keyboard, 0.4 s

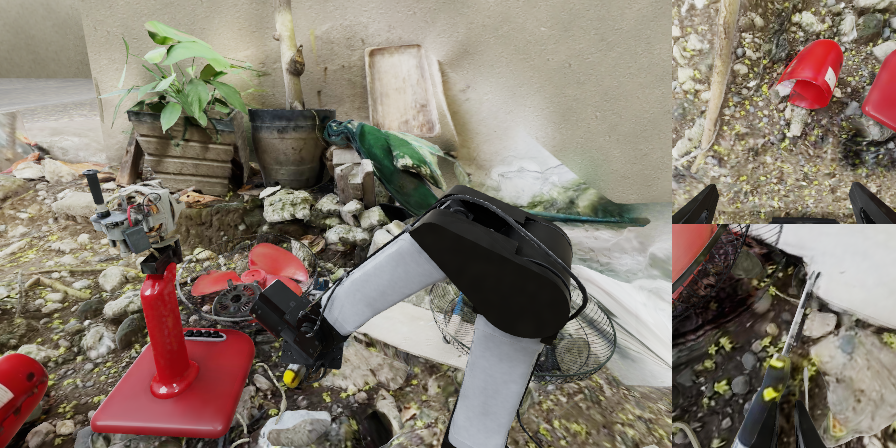R -40 527 458, -3 78 63, 99 10 -8, 14. L -523 261 154, -21 90 38, 88 1 47, 95. Camera 571, 0 49 87, 100 0 0

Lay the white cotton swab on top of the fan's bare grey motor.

-
